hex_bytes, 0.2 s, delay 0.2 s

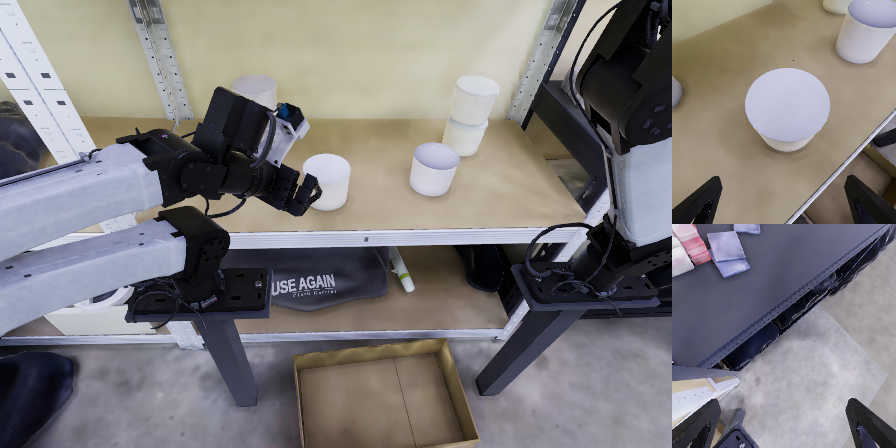R 635 188 410, 53 74 42, 75 -18 -64, 95. L -60 398 480, 46 62 64, 81 1 -59, 95. Camera 970, 2 72 69, 100 -3 0

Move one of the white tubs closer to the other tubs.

76E79276578682F8340008048048058037F3801000
